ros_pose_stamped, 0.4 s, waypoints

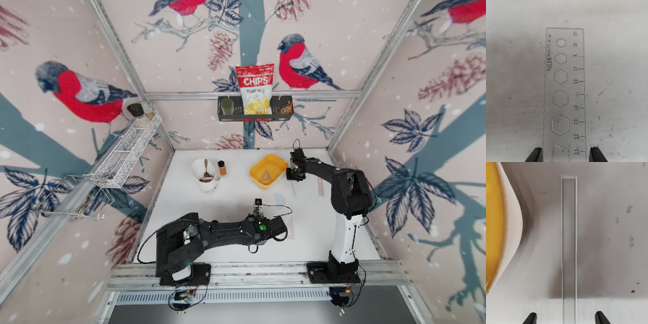R 474 -237 30, 34 -2 -94, -5 -100 0, 40. L 201 1 69, 57 -4 -82, -7 -100 0, 30. Camera -52 62 798, 65 0 -76, -1 -100 -1
right_pose: {position: {x: 0.4742, y: -0.2367, z: 0.0304}, orientation: {x: 0.984, y: -0.027, z: 0.174, w: 0.004}}
right_gripper: {position: 0.0398}
left_pose: {position: {x: 0.2009, y: 0.0010, z: 0.0690}, orientation: {x: 0.953, y: -0.034, z: 0.302, w: 0.009}}
left_gripper: {position: 0.0305}

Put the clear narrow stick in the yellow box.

right_pose: {position: {x: 0.4691, y: -0.2388, z: 0.0000}, orientation: {x: 0.986, y: -0.022, z: 0.164, w: 0.004}}
right_gripper: {position: 0.0400}
left_pose: {position: {x: 0.2007, y: 0.0007, z: 0.0689}, orientation: {x: 0.953, y: -0.034, z: 0.302, w: 0.009}}
left_gripper: {position: 0.0199}
